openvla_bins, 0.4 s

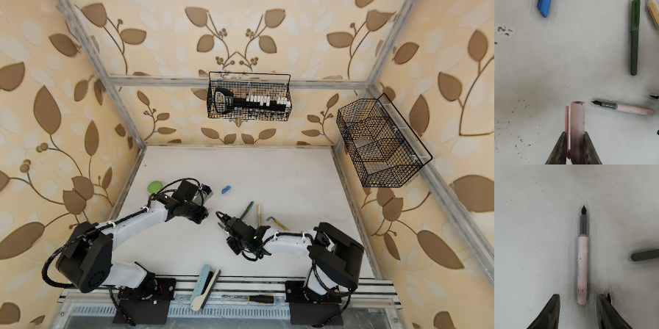R -56 309 860, -41 26 87, 69 -54 48, 37. L -182 216 883, 37 36 86, 83 30 -48, 17. Camera 902, 1 -63 -77

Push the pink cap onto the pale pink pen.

128 128 128 128 129 129 100 128 128 128 128 128 128 0
